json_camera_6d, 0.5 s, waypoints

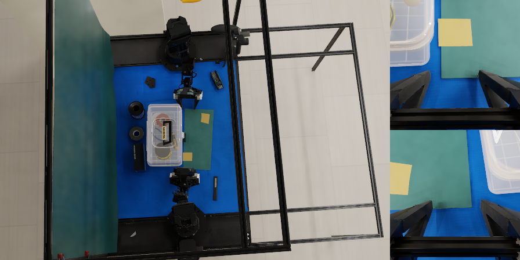R -36 -121 2629, 2 88 47, -100 -3 9, 61. L -45 208 2557, 9 -58 81, 100 2 -10, 61. Camera 2556, 0 -22 -98
{"right": {"position": [-0.036, -0.121, 2.629], "rotation": [-0.097, 0.474, -0.875, -0.995, -0.029, 0.095], "gripper": 0.061}, "left": {"position": [-0.045, 0.208, 2.557], "rotation": [-0.038, -0.816, -0.576, 0.995, 0.021, -0.096], "gripper": 0.061}}

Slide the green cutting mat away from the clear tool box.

{"right": {"position": [-0.038, -0.121, 2.635], "rotation": [-0.103, 0.491, -0.865, -0.995, -0.037, 0.097], "gripper": 0.061}, "left": {"position": [-0.043, 0.211, 2.562], "rotation": [-0.039, -0.829, -0.559, 0.995, 0.020, -0.099], "gripper": 0.061}}
